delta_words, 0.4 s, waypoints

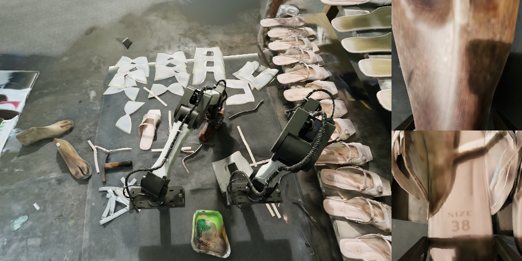R 463 833 408, 56 82 10, 19 -1 -98, 70. L 75 1028 590, 0 100 -1, 88 0 -47, 75. Camera 1056, 0 88 47, 100 0 0

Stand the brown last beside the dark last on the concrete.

R up 2 away 3 tipaway 0 close 44 L left 1 up 4 away 1 tipaway 0 close 50
